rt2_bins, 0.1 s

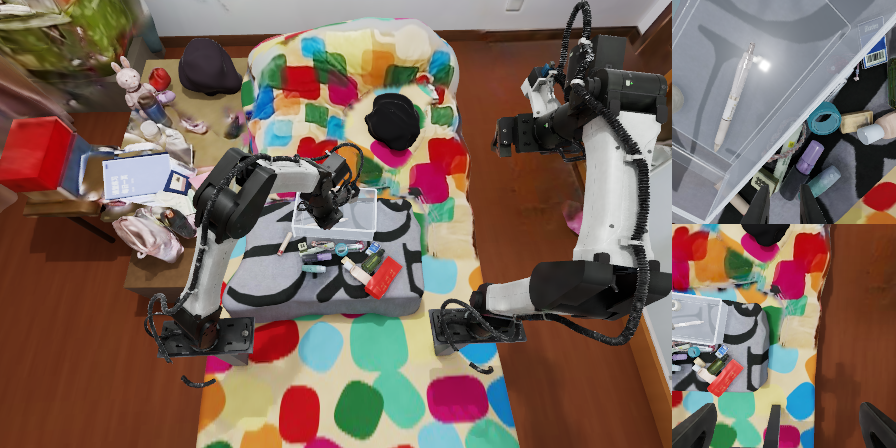R 273 -352 474, 47 1 -88, 1 -100 0, 94. L 312 26 119, 3 -14 -99, -84 -55 5, 20. Camera -174 21 996, 48 -2 -88, -4 -100 0

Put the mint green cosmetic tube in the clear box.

0 128 128 128 128 128 128 0 118 132 127 128 127 142 204
